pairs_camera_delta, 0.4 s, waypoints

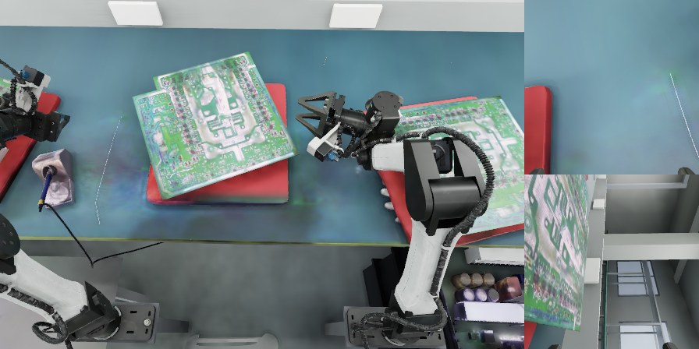R 94 -153 800, -95 -28 13, 0 -43 -90, 58. L -503 -147 799, 10 -36 93, 92 38 5, 76. Camera 820, 0 -43 -90

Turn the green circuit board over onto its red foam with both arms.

R: position x=+0 y=+0 z=+0 | L: position x=+42 y=-36 z=+23 rotation rx=+17.0 ry=+0.2 rz=+26.6 grip=-3
